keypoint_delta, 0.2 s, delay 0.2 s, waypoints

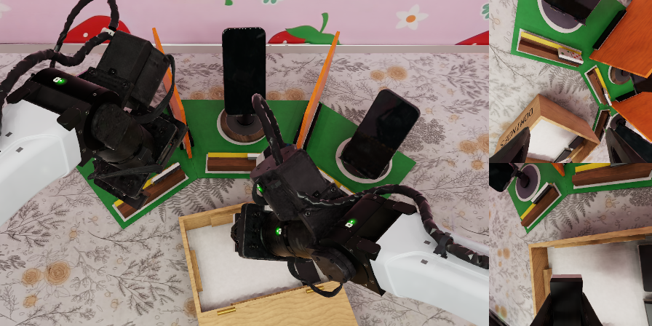R 0 639 284, -49 80 36, 87 48 12, 26. L -122 592 363, 15 94 32, 50 -35 79, 76. Camera 759, 0 85 53, 100 0 0

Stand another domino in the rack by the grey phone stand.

R490497511463424534434438536 L504485470540483496579491470
